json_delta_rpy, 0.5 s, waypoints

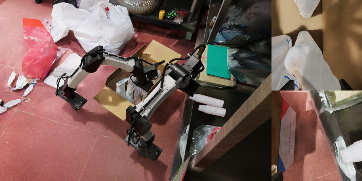R 272 -322 461, 48 0 -88, -2 -100 -1, 94. L 309 -96 176, 16 -18 -97, -12 -98 16, 58. Camera -335 -450 1314, 44 30 -84, 57 -82 1

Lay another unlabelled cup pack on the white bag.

{"right": {"position": {"x": 0.0, "y": 0.1, "z": 0.1}}, "left": {"position": {"x": 3.1, "y": 0.4, "z": -5.0}, "rotation": {"roll": 0.4, "pitch": -0.3, "yaw": 1.0}, "grip": 0.60}}
